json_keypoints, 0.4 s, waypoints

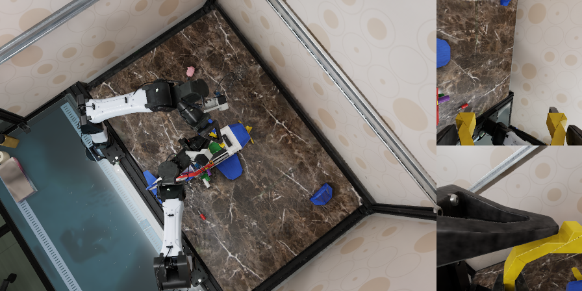R 347 14 333, 99 14 1, 13 -83 -55, 8. L 359 4 328, 12 -83 -54, 8 -53 84, 92. Camera 262 -157 1346, 9 12 -99, 81 -59 0
{"right": {"points": [228.6, -2.9, 332.0, 345.6, 26.1, 341.1, 349.1, 2.7, 325.5]}, "left": {"points": [344.1, 104.3, 392.4, 362.8, -25.5, 375.0, 354.4, 33.8, 280.9]}}

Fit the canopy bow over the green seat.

{"right": {"points": [228.6, -2.8, 332.0, 346.0, 22.8, 338.8, 348.6, 6.3, 327.8]}, "left": {"points": [346.1, 103.4, 390.4, 364.6, -25.3, 371.2, 356.5, 32.0, 280.5]}}
